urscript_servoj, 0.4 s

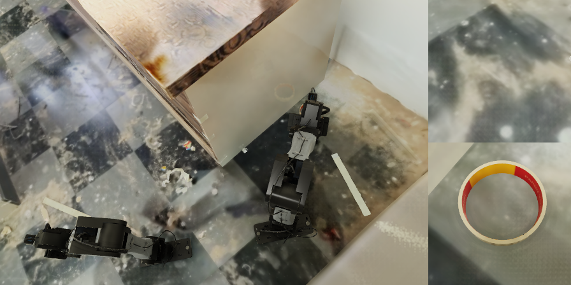R joints -30 90 50 -9 -4 -5, 356 -411 86, 60 -26 -76, -40 -91 0, 91. L joints 77 88 37 18 0 0, 96 624 95, 19 81 -55, 97 -23 0, 51. Camera -169 -163 1107, 46 10 -88, -16 -97 -20
servoj([-0.5286, 1.5760, 0.8740, -0.1633, -0.0735, -0.0792]) # right
rq_move(3) # right
servoj([1.3371, 1.5399, 0.6514, 0.3062, -0.0033, -0.0038]) # left
rq_move(114) # left

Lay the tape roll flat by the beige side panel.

servoj([-0.5386, 1.5260, 0.8466, -0.1844, -0.0837, -0.0913]) # right
rq_move(0) # right
rq_move(111) # left
